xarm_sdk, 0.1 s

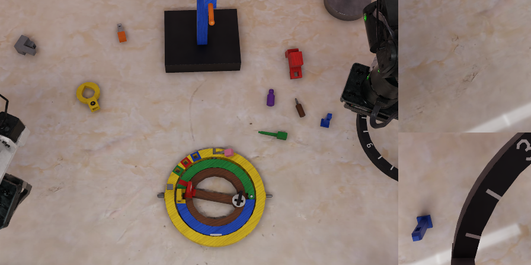R 347 -285 112, 16 -8 -98, -38 -93 2, 13. L 200 283 132, 39 -18 -90, -41 -91 1, 31. Camera -6 -1 845, 39 0 -92, 0 -100 0
right.set_servo_cartesian([346.7, -284.6, 112.3, 179.1, -10.5, -22.1])
right.set_gripper_position(119)
left.set_servo_cartesian([200.1, 282.7, 132.1, 179.6, -25.3, -24.3])
left.set_gripper_position(276)

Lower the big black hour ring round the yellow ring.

right.set_servo_cartesian([319.2, -261.4, 115.8, 177.7, -9.8, -19.9])
right.set_gripper_position(4)
left.set_gripper_position(268)
